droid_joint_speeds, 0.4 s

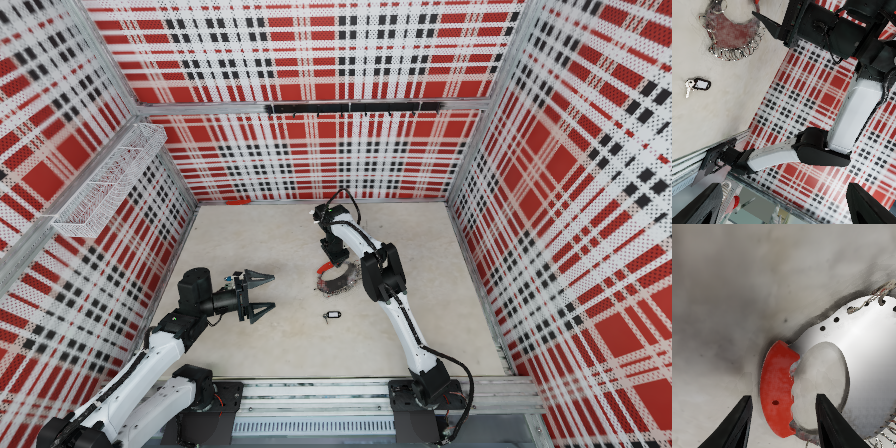R joints 30 145 133 -78 0 91, 423 -56 32, -1 1 -100, -87 -50 0, 47. L joints -12 48 26 -3 54 -93, 216 118 204, 34 -91 -25, 47 -7 88, 87. Camera -121 -71 894, 64 1 -77, 0 -100 -2

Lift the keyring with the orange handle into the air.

[0.01, 0.08, 0.02, 0.04, 0.00, -0.01, 0.50, 0.00, 0.00, 0.00, 0.00, 0.00, 0.00, 0.04]
